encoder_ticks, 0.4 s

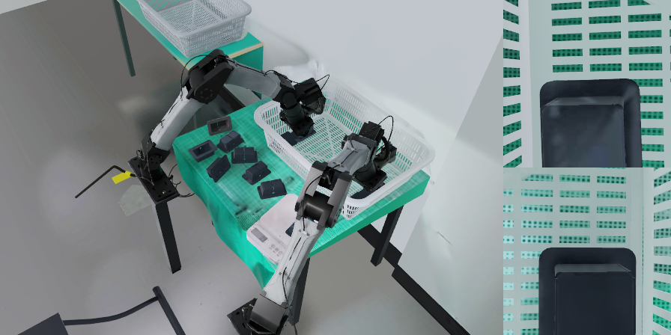R joints 25 143 124 -49 14 17, 532 -104 43, 43 -7 -90, 7 -99 11, 46. L joints -15 129 97 -36 -13 -13, 508 215 38, 41 12 -90, 4 -99 -11, 47. Camera -263 -656 1124, 37 56 -74, 84 -55 0
2337,3680,3454,1494,2210,2245,46,1882,3517,3153,1639,1903,1900,47

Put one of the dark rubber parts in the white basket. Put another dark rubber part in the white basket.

2337,3643,3455,1489,2211,2245,47,1881,3469,3147,1642,1902,1899,47
